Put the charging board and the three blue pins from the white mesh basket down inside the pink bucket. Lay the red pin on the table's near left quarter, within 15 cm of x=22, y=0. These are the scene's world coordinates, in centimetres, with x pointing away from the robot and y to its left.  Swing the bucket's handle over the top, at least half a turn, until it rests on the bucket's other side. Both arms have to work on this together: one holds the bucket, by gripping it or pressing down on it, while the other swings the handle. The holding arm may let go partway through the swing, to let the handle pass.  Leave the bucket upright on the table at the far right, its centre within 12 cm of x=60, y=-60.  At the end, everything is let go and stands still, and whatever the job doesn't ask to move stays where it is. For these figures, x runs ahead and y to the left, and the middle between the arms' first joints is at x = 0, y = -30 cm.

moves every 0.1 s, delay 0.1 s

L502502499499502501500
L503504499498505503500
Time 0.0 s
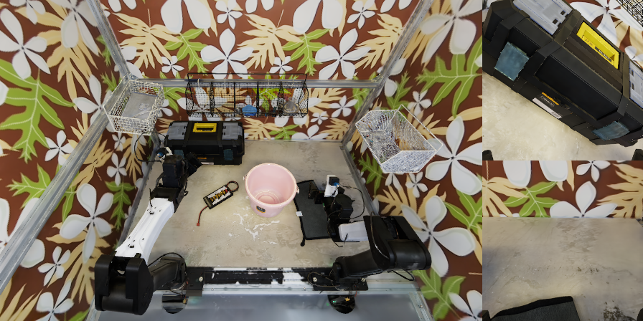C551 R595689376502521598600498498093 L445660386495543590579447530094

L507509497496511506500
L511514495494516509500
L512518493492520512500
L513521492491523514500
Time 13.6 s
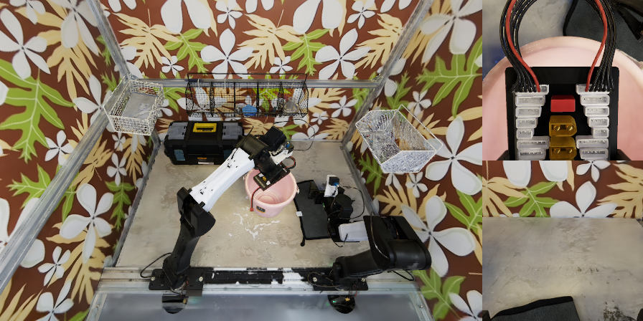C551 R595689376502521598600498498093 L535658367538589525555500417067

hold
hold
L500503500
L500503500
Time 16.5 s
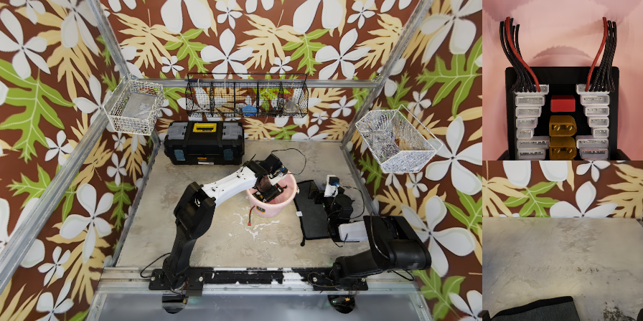C551 R595689376502521598600498498093 L534694366532593520555499416066

L503532503
L502529503
L501528502
L501528501498499503490
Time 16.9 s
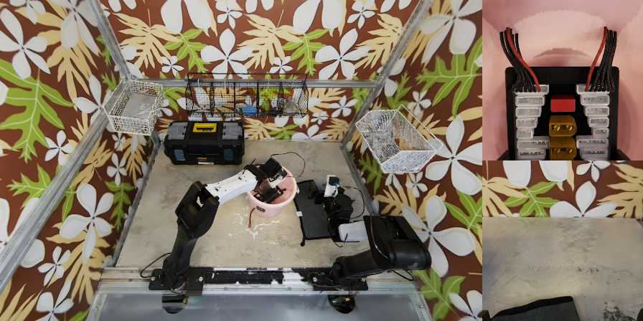C551 R595689376502521598600498498093 L535699366532592520555499416066

L500527501498499503490
L500526501498499503490
L500526500497500503490
L500526500497500502490
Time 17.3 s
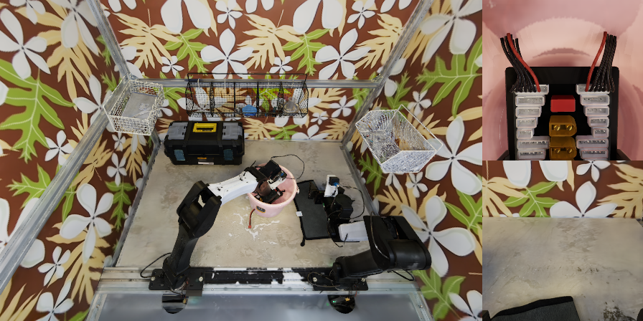C551 R595689376502521598600498498093 L535703367532592521555500416066

L499526499497500502490
L499523499497500502490
L499520500498499503490
L499518500498499502490
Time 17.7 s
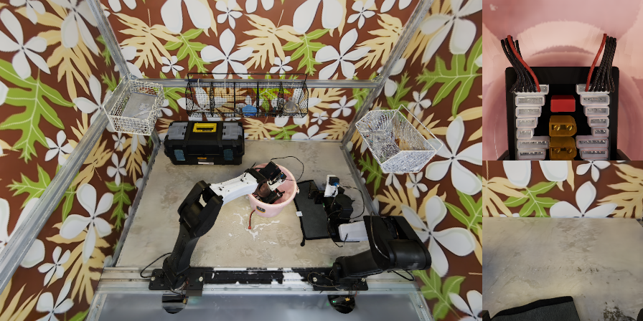C551 R595689376502521598600498498093 L535705367532593521555500416066

L499517500498499502490
L498517499497500503490
L499516499497500503490
L499514499497500502490
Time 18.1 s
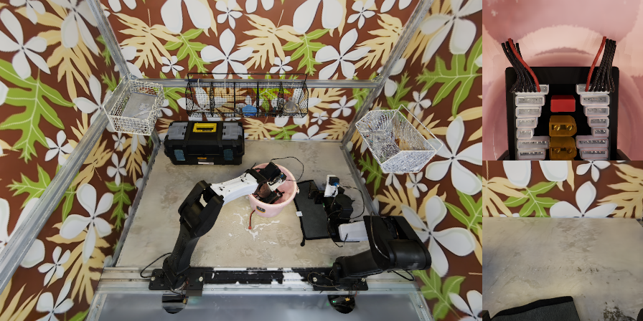C551 R595689376502521598600498498093 L535707367531593520555500416066

L499508500
hold
L500498501
L500498501
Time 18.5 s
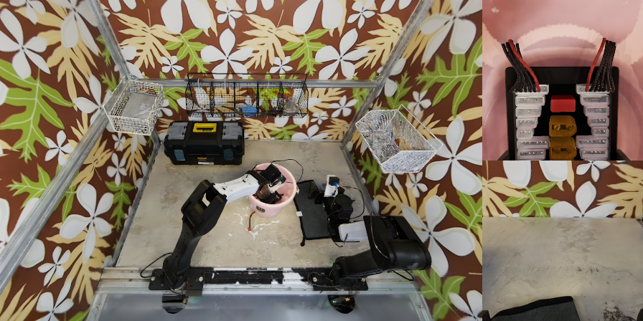C551 R595689376502521598600498498093 L535710366530594519555499416066

L500498501
L500498501
L501498500
L501498500
L501498500
L501498500
L501498500
L500498500
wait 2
L500499500500500500514
L500499500500500500511
L501499500500500500510
hold
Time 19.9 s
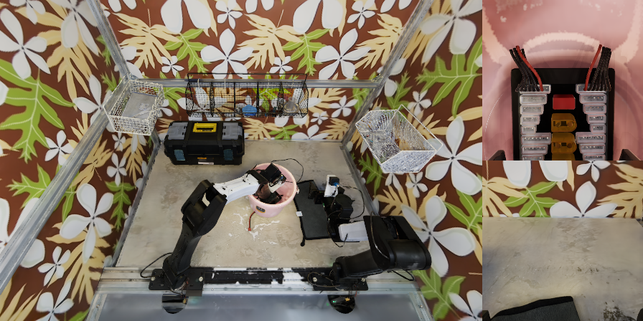C551 R595689376502521598600498498093 L535709367530593519555499416077

L499501499
L498501499
L498498499
L499494499
L499484499501500500500
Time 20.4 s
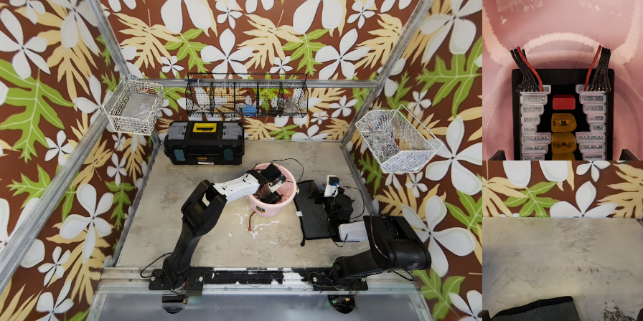C551 R595689376502521598600498498093 L535709367530594519555499416077

L500474500
L500465500
L499457500502499498500
L498453499502499498500
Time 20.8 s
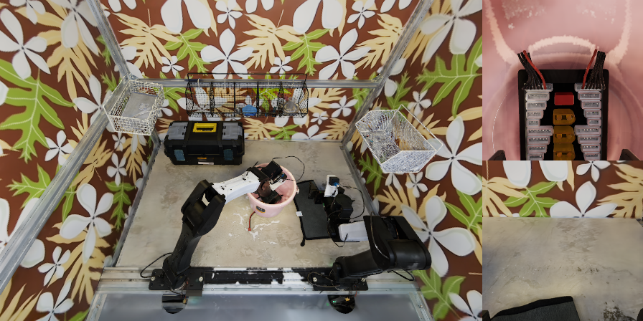C551 R595689376502521598600498498093 L536705367529594519555499416077

L496453498502499498500
L497454498
L496456496
L495456496
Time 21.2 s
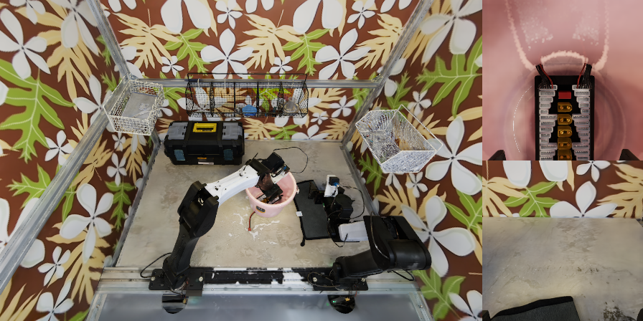C551 R595689376502521598600498498093 L536692368532592521555500417077

L494456495500500500500
L494456494
L493457492
L493462488499503502468
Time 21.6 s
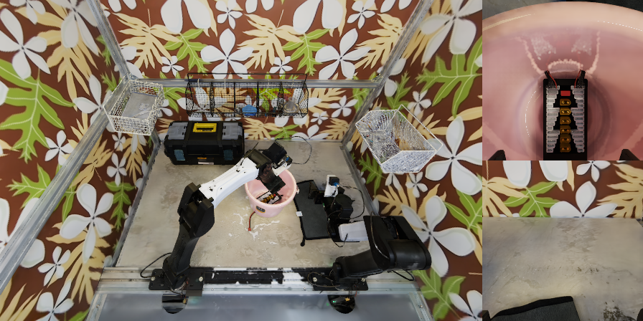C551 R595689376502521598600498498093 L537677369534591523555501417077

L493471484499505504468
L492487476499510508482
L493494470500515510500
L493500464502520512500
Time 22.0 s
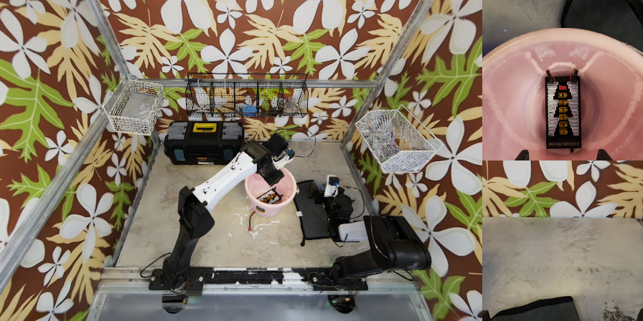C551 R595689376502521598600498498093 L536666365534591523552502415046

L492499462505523511500
L490497460507525510500
L489495463508524509500
L491494475507518507500
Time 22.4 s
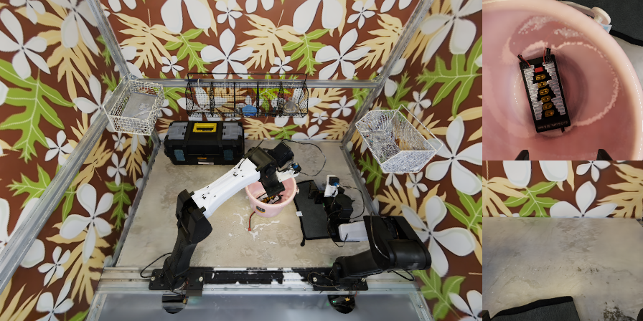C551 R595689376502521598600498498093 L535667353529594517532507405046

L492497480507516506500
L492501483506514507500
L492502483505513506500
L495498485505511505500
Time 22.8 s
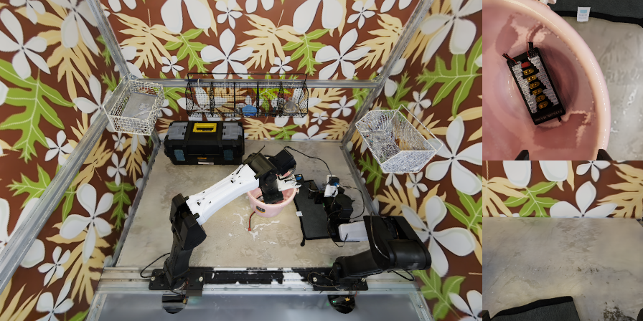C551 R595689376502521598600498498093 L534666346527595517516513402046

L494497487504510504500
L494497492504507503500
L493499492503506503500
L492499491503506503500
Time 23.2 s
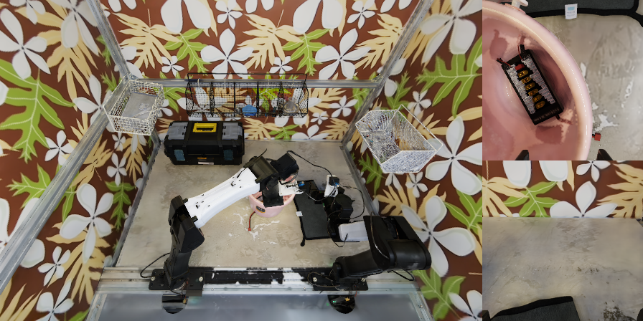C551 R595689376502521598600498498093 L534666343526595517507516402046

L493499489503507503500
L494498488503507503500
L495498492503506503500
L495499495502504502500
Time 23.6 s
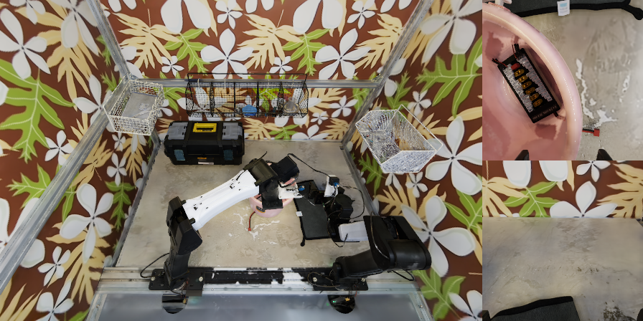C551 R595689376502521598600498498093 L534666341526595517502518402046

L494500497502503502500
L494500498
L494499498
L495498498
